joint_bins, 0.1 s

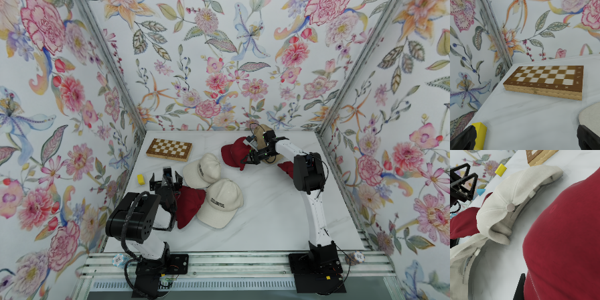R joints 13 144 115 -48 -65 -31, 462 -41 74, -10 91 -41, 75 -20 -63, 6. L joints -6 94 9 78 -24 13, 348 336 124, 95 31 -10, 27 -93 -26, 94. Camera -131 59 877, 64 -1 -77, -1 -100 0

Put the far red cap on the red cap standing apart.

129 123 128 124 129 130 0 128 128 128 128 128 128 255
